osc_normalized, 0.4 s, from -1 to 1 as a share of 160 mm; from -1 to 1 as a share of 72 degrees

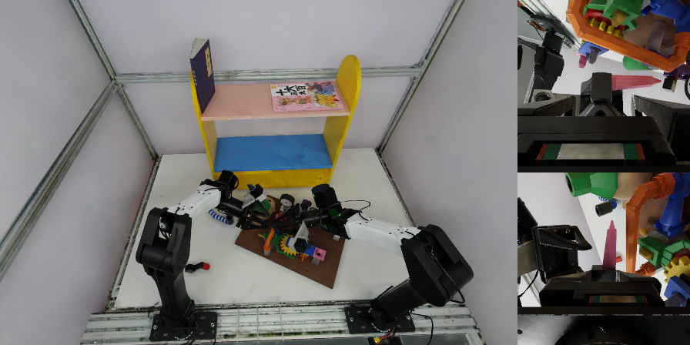R 264 -5 149, 4 92 -38, -32 -35 -88, 29. L 278 39 160, -26 -89 -36, 94 -15 -29, 53. Camera -118 62 877, 65 -1 -76, -3 -100 -2

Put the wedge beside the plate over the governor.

[0.000, 0.000, 0.000, 0.000, 0.000, 0.000, 0.65, -0.024, -0.057, -0.024, -0.004, 0.007, 0.004, -0.16]
